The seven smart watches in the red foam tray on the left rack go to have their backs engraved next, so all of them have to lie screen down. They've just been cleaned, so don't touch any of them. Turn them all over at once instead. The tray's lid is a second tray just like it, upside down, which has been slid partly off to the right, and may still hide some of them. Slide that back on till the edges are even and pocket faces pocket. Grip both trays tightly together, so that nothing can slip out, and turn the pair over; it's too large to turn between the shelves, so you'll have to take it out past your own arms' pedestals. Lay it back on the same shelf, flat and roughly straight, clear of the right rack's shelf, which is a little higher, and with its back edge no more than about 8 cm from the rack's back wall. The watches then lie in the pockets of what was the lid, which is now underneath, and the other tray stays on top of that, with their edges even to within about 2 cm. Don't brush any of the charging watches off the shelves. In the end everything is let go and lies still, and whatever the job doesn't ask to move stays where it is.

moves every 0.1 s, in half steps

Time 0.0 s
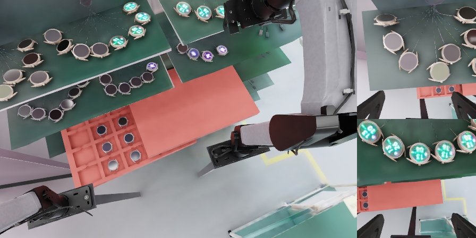C571 R543606355484589542595502532092 L373606304485587546595500532092

R513510504496500501460 L516502494498502501500
R528522505491500504460 L533506486496506505500
R553544510485498510460 L568514473492512508500
R567564512479496515460 L591516457491516512500
R586582513477490529460 L611526443489524516500
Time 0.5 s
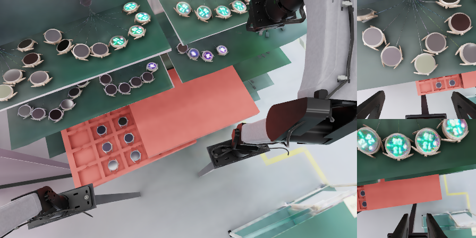C571 R554613357483592536596508527016 L385609303487589544598505520092

R591588515483486541475 L618544433483530516500
R596594512493486554493 L614572434475534516500
R589592510503484563500 L605590442468534518500
R582590512518488569500 L591608446460534524500
R579588515531492575500 L582614450456532531500
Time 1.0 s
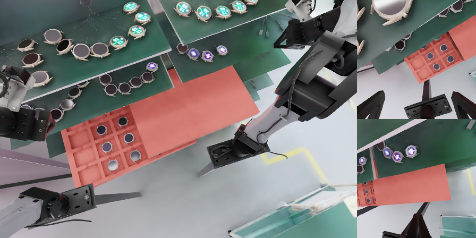C571 R580635359455584530589540522000 L413625292491594532597515483092

R570594517539498575500 L568620450453528541500
R567596520548504573500 L559626450451524551500
R557600526554510567500 L549628449458520563500
R552602531557516563500 L544626452464518571500
R547606534558520551500 L536624452479516575500
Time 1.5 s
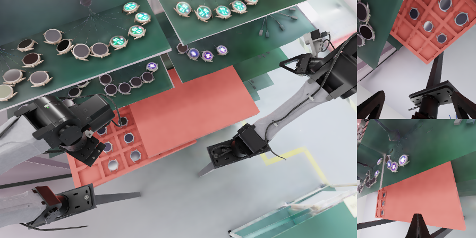C571 R595663361428550548567569528000 L428653282461592504579536450092

R546608536560526546500 L533622457493516579500
R547608540560530529500 L529618456510520575500
R552610545561534519500 L528614460522522570500
R543612549561532504500 L525608461535528561500
R538618552562530494500 L524604465543532553500
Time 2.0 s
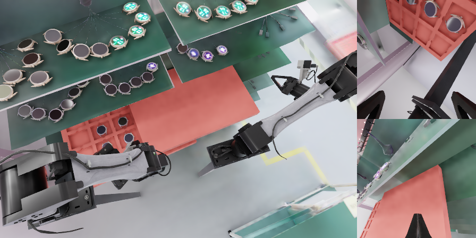C571 R601693367430520568560568542000 L437680271425564518541567438092

R517618559560516479500 L530602467555536542500
R500618566558504468500 L541600470559542533500
R475604576553486457500 L548602476565544520500
R454596583547470451500 L548602478567548512500
R444576576537462450500 L541598486571550507500
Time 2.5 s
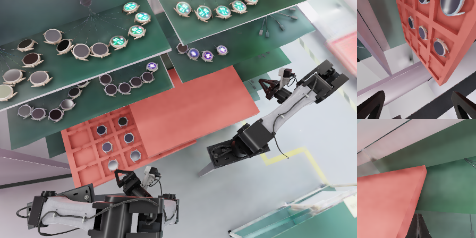C571 R599716378430515569569538562000 L445705263427540554513587453092

R444566570528460452500 L537594494572554503500
R446556554516460457500 L525580507566554502500
R450554544509462461500 L514560518563556505500
R456548531503468468500 L500528529555550511500
R459544522497472474500 L497510534549548518500
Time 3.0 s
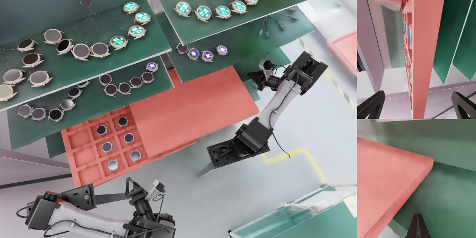C571 R590727393420532551554502584000 L450733262454519587511598485092

R463536513495480482500 L495490532540540521500
R471530509495484486500 L499482527532534521500
R478520498493490496500 L503468518523524521500
R485514494493496502500 L506460510517516521500
R488508491492500506500 L505458505515512523500
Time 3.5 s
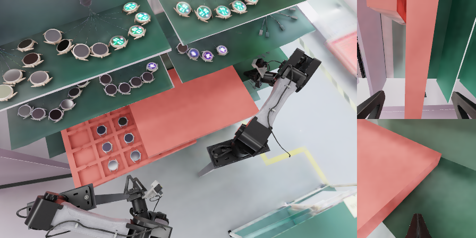C571 R587730396420540545546494588000 L449736266466508594510599495092

R487508488492500508500 L501460502513508522500
R485506486491500510500 L499462502512506524500
R483506485491500512500 L497462503512506524500
R485504486491500512500 L495464503510504524500
R487498488491500510500 L495466503509502521500
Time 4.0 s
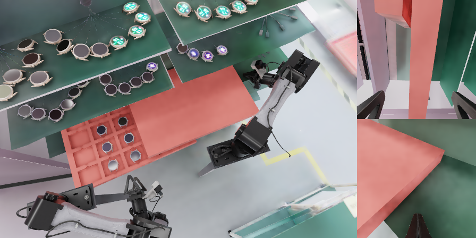C571 R586732395420540543546497589000 L450734266469504595507600498092

R491492493494500507500 L498472501506502516500
R496490499 L498478501505500514500
R498490501 L498486499504500509500
R499492504 L498492499502500507500
R501492504 L496496499
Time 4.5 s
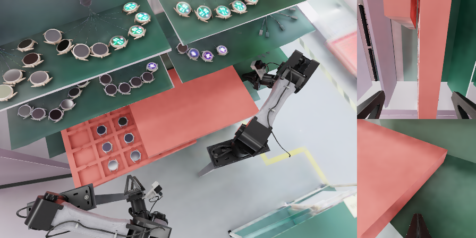C571 R585732393419540542546501589000 L449731266470499595500600500092

R501494504
R501494504
R501494504
R501494504
R503496505
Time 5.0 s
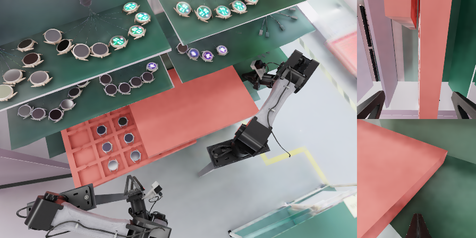C571 R585732394418539542546501589000 L449731266470499595499600501092

R503496503
R503496503
R503496503
R503496503
R503496503
R503496503
R503496503
R503496503
R503496503
R503496503
R493498502502496494500
R482498503501492490500
R469502500499488487500
R461506498498484483500
R463510492499486487500
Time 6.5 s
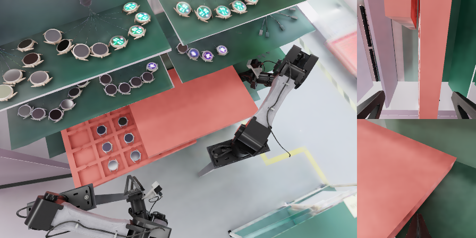C571 R579730393417541538542500591000 L449731266470499595499600501092

R466510487500492492500
R455506475504496501500
R433500463505496512500
R409490461514496518500
R393482458524496519500
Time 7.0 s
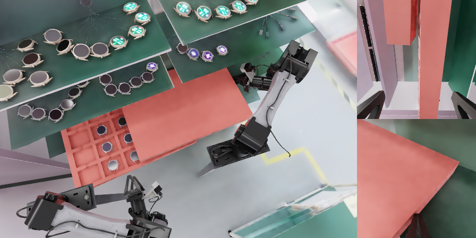C571 R568728387415535538540498592000 L449731266470499595499600501092

R385480458532490513500
R388486463537484502500
R402502471533482494500
R415514470525480490500
R447520483517486492500
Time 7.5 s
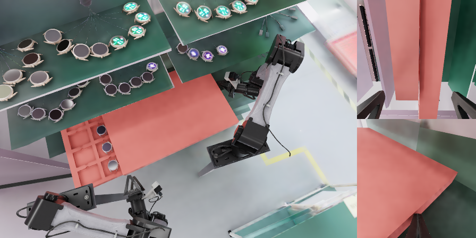C571 R548725379410526534531484594000 L449731266470499595499600501092

R475518493510492494500
R489518493504496495500
R494518492
R494516492
R494516492
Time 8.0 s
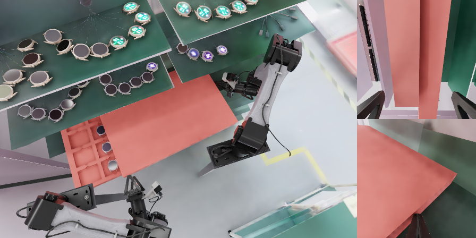C571 R546725379410526534529481594000 L449731266470499595499600500092

R494516492
R494516490
R494514490
R496514491
R496514491
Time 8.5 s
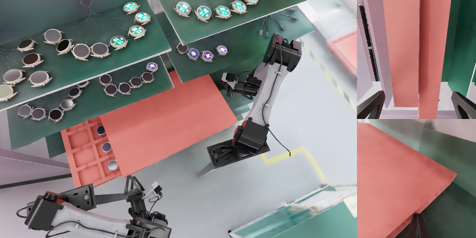C571 R546725379410527534529479593000 L449731266470499595499600500092

R496512491
R496512491
R496510491
R496510491
R496508491
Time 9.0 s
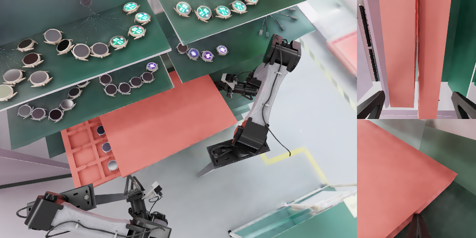C571 R546726379410528533528479594000 L449731266470499595499600500092

R498504493
R497500495
hold
hold
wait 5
R504498501498502501500 L491502495490490520460
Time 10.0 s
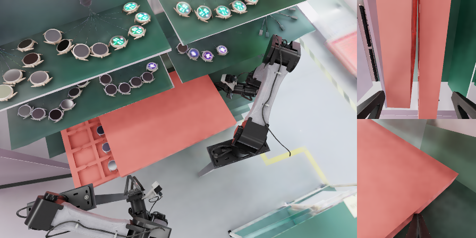C571 R546727378410528533528480594000 L449731266470499595498600500083

R510498503498504501500 L480502490482482543460
R517498505498508499500 L471502486473474559466
R527498507497512497500 L465502482471468569486
R532500505495514496500 L474502491476470556493
R533498501493516494500 L481502501483476541500
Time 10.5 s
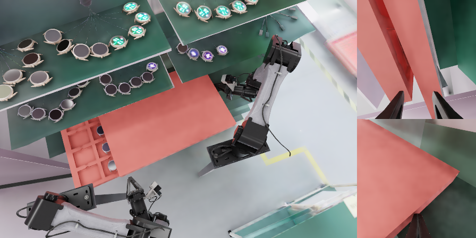C571 R546728377410528533530484594000 L447732264461501592472595487040

R527496501496514493500 L484496520490484530500
R519492505498512491500 L484490535496488524500
R512486516503508490500 L487490538500492516500
R510482525507506491500 L494490538501496513500
R493482525510502492500 L485490525501492511500
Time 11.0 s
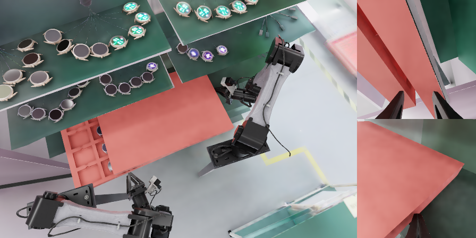C571 R546729372412531536536494593000 L446733269452503588466592479040

R476484520514500495500 L472490513501482511500
R443482509518494497500 L462492502501476511500
R420480503519492499500 L456492494501468511500
R407478499523488500500 L455490492501470511500
R404476503527488501500 L459488491501472511500
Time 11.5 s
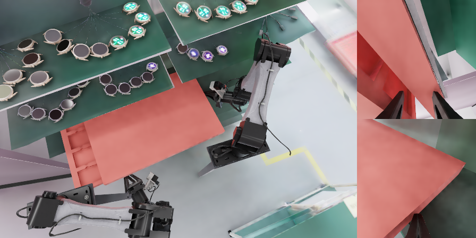C571 R530730366409531529529494596000 L442733269443503582468591475040

R417476508527490499500 L469488493501480511500
R429478510528494497500 L478486496501486511500
R460480518525500499500 L482486499501490511500
R483480524521502500500 L485484502501494511500
R498480529518504501500 L487484503501494511500
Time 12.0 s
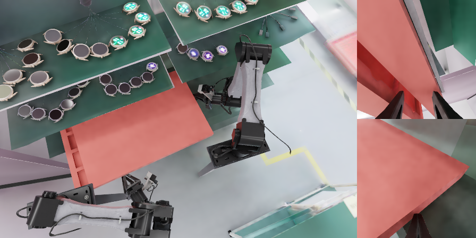C571 R519729363408530526524489597000 L440734268438503579470591473040

R501480527518502501500 L491486504501496511500
R501482525518502501500 L491486502501496511500
R503480526519502499500 L493486502501498511500
R504480524519502499500 L496486501499498510500
R504482524519500499500 L498486499500498508500
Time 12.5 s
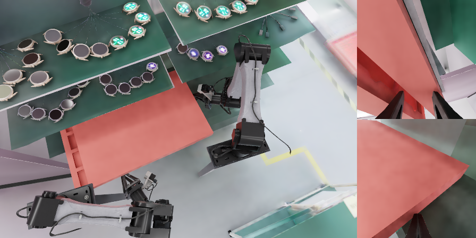C571 R518729364408530527524488596000 L439734268437502578469591472040

R504484522516500500500 L498488499500500506500
R505486520515500500500 L498488499500500506500
R505488518511500499500 L498488499500500506500
R505490514508500500500 L498488499500500506500
R503492511 L498488499500500506500
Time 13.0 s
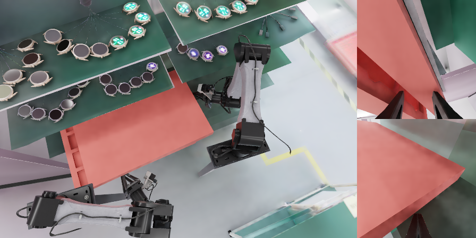C571 R519728365409529528524484596000 L439733268437502578469591472040

R502492509 L498490499
R500492506 L498490499
R501494504 L498490499
R501494504 L498490499
R501494504 L498490499
R499494502 L498490499
R499494502 L498490501
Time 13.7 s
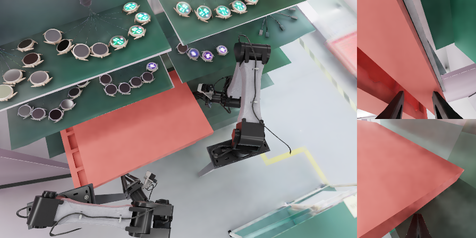C571 R519728365409529528524483596000 L439733268437502578468591472040

L498490501
L498490499
L500492500
L502494501
L502494501
L502494501
L502494501
L502494501
L502494501
L502494501
L502494501
L502494501
L500494492501496502492
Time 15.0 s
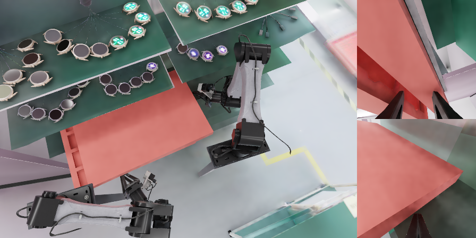C571 R519727365408528528524482595000 L438733269437501578467590472038

L497494481501492502492
L495498474501492502483
L494504467502494501487
L494514467500496500481
L492520469500498500488
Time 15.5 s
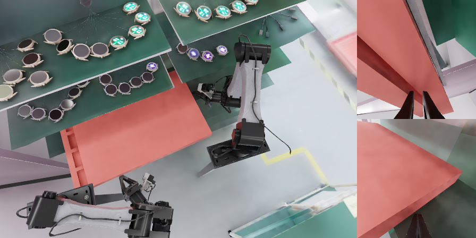C571 R519727365408528528524482595000 L437732265435500576467590471009

L486522469502498501494
L482526468
L484522458
L487514449
L492500452501498496515
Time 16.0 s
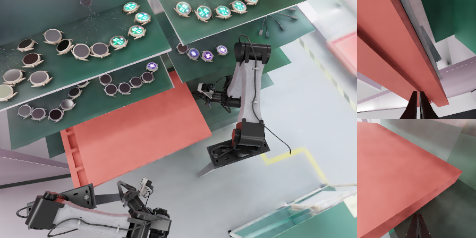C571 R519727365408528528524482595000 L435734260435499576465589472004

L496490462501498496515
L503486480499496496529
L512482495499498496521
L525490509498500491511
L532498521499500489500
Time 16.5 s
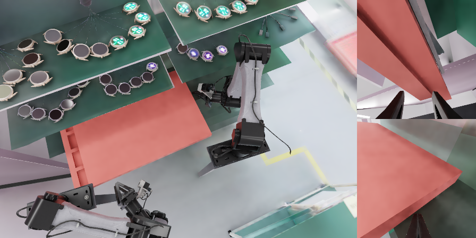C571 R519727365408528528524482595000 L433731258433497574464589472039

L530504535499502489500
L531504544498506491500
L534504543498510491500
L534504543498512491500
L534504534498512491500
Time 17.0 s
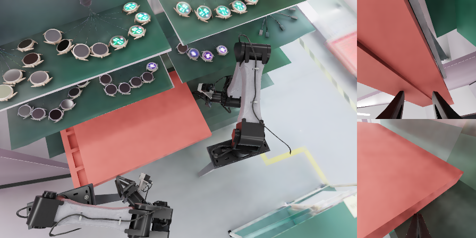C571 R519727365408528528524482595000 L433731264429497571466589469039

L535506532498514491500
L535506524500516492500
L535506518501516490500
L534506513499516489500
L534506513499516489500
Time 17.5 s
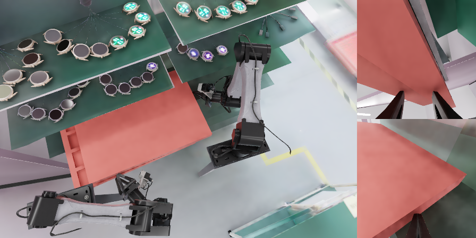C571 R519727366408528528524482595000 L433731266429497570465589469039

L534506513499516489500
L534506511499514489500
L532506511499512489500
L530508510501512490500
L521508506500508492500
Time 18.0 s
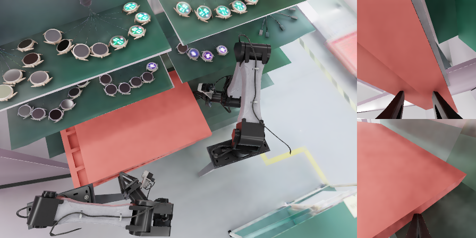C571 R519727366408528528524482595000 L437731268433498575465589471039

L506508500
L501508498
L501508498
L501508498
L497508497
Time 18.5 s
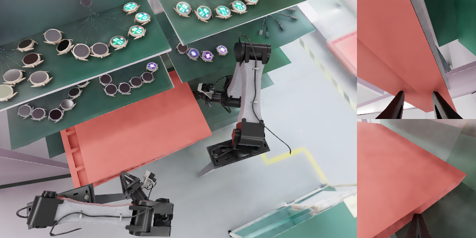C571 R519727366408528528524482595000 L439731269435499576466590472039

L491506493
L489504493
L489504495
L489504495
L491504495
R487500496502498501500 L491504495
R472498490504494501500 L491504495
R445498481506490502500 L490504497
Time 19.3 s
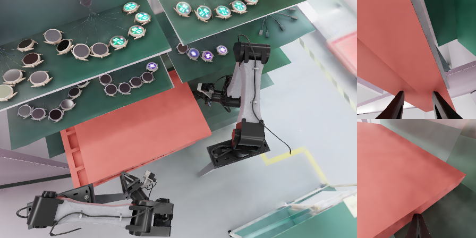C571 R517726366408528528523480595000 L438731268435499576466590472039

R417500469510484503500 L492506498
R402504456507480504500 L494506498
R400510450503480505500 L494506500
R437510466501490502500 L506506500508512488540
R467510478 L521506500517524478540
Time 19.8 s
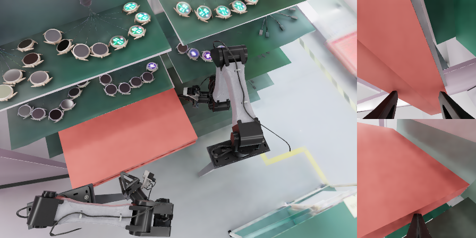C571 R500725360404525516510476596000 L437732267433500574469591473068

R493512488 L548504507527544462534
R499516489 L570502517535560447513
R499516489 L578502534534562443507
R499518489 L581502545530560442500
R499518487 L562502552519544460500
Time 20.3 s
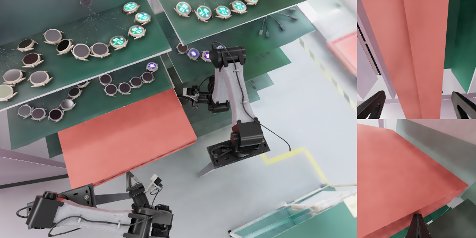C571 R500724360404524517511475596000 L446732269454500589490599495091

R499516489 L545502554511530476500
R522510496492506500500 L530502566505518489500
R544504500491512502500 L521502574502514494500
R564496501491516504500 L519502576501514496500
R581488499492520506500 L517502573501516498500
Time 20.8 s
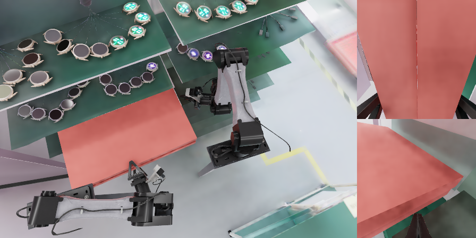C571 R505726361406524523518478596000 L450732282460500592499600500091

R559486496495512505500 L520502549501518498500
R531486494 L520502526501516498500
R508488494 L518502511501516498500
R504486495503496505500 L515502506501514498500
R504486495 L513502504501512498500
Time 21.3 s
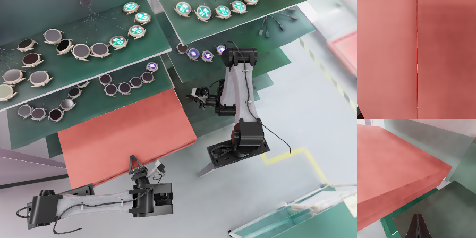C571 R511726361407524527523480595000 L451732287463500593499600500091

R504486495 L512502503501510498500
R503488497 L510502503501508498500
R502490499 L506502502
R503492505
R504494507
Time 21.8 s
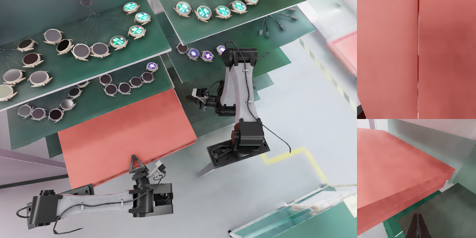C571 R510725359406523525521481596000 L452732288466500594500600500091

R504494507
R504496507
R500496506
R500496506
R500496506
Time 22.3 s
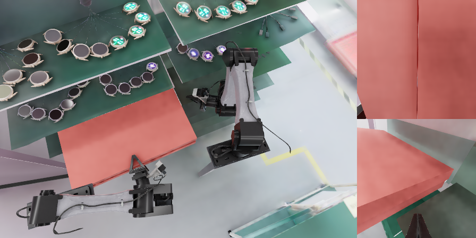C571 R511725359406522526522480596000 L452732287467500594500600500091

R499496504
R499496504
R499496504
R499498504
hold
hold
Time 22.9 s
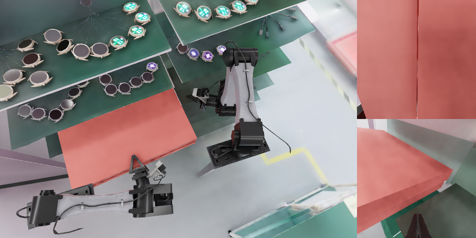C571 R511724359406522526522479595000 L452732287467500594500600500091

L498500499499500502460
L498500499500500500460
L498500499500500500460
L500498500499500502460
L500496500500500500460
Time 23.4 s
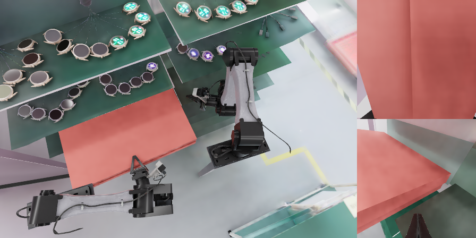C571 R511724360406522526522479595000 L452733287467501594500600499060

L500496500500498500460
R562494509499516502500 L502478501500498508490
R625488520501532504500 L504460499498500516490
R662480522496542507500 L508436502496502524490
R656476512491540510500 L515412504493502531490
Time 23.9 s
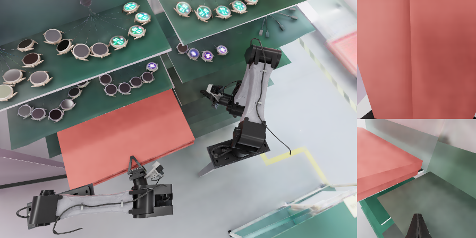C571 R532721366414521546542477588000 L450731287467501595500600500060

R620472494484530514500 L533378507493504533490
R598470483478526519500 L541356509492506535490
R581466477471524523500 L546354513490512535490
R577462478468524526500 L550360516489518534490
R567456477464522525500 L553382517488524530490
